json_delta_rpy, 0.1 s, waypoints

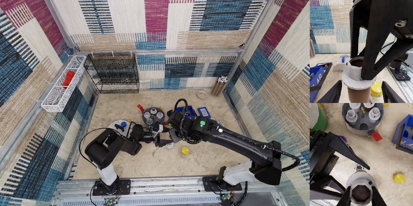R 216 -44 217, 43 23 -87, 47 -88 0, 30. L 218 -29 178, -2 -100 6, -100 2 -1, 63. Camera -113 60 882, 63 -1 -78, -3 -100 -1

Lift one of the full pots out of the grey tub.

{"right": {"position": {"x": 0.1, "y": 1.0, "z": 0.1}, "rotation": {"roll": -0.1, "pitch": 0.1, "yaw": 0.0}, "grip": 0.16}, "left": {"position": {"x": 3.6, "y": -9.0, "z": -2.6}, "rotation": {"roll": 0.6, "pitch": 0.7, "yaw": 1.8}, "grip": 0.69}}
